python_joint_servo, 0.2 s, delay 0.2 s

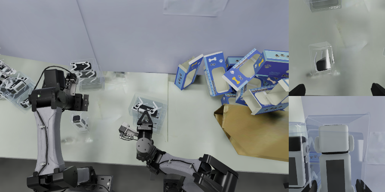R joints 63 74 26 49 63 -91, 270 -25 221, 100 0 -1, 1 1 100, 53. L joints 12 78 100 -84 5 10, 279 278 300, 46 2 -89, 2 -100 -1, 91. Camera -102 -45 960, 55 4 -84, 6 -100 -1
right.servo_j([1.100, 1.296, 0.453, 0.861, 1.104, -1.589])
right.gripper.move(0.053)
left.servo_j([0.215, 1.353, 1.738, -1.470, 0.094, 0.182])
left.gripper.move(0.091)

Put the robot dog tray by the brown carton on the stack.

right.servo_j([1.104, 1.280, 0.451, 0.898, 1.117, -1.601])
right.gripper.move(0.013)
left.gripper.move(0.092)
